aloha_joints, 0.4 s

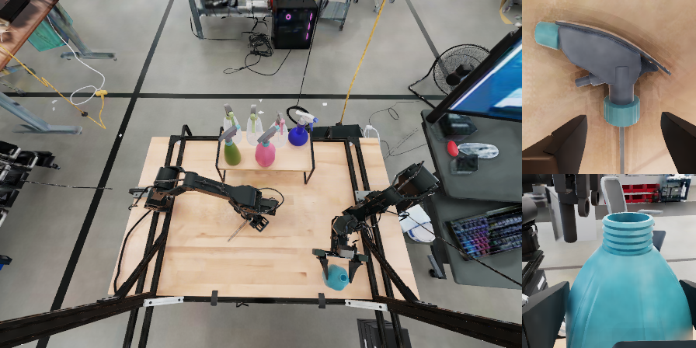R joints 32 94 16 65 -52 -9, -280 -256 133, -98 10 -16, 11 99 -1, 74. L joints -5 123 91 -59 2 -53, -54 68 43, -3 3 -100, -67 -74 0, 48. Camera -253 8 928, 42 1 -91, 1 -100 0
[-0.089, 2.141, 1.581, -1.036, 0.033, -0.931, 0.60, 0.556, 1.636, 0.284, 1.142, -0.913, -0.155, 0.92]

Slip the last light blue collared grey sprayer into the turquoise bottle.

[-0.091, 2.177, 1.525, -0.944, 0.034, -0.935, 0.54, 0.556, 1.636, 0.284, 1.142, -0.913, -0.155, 0.41]
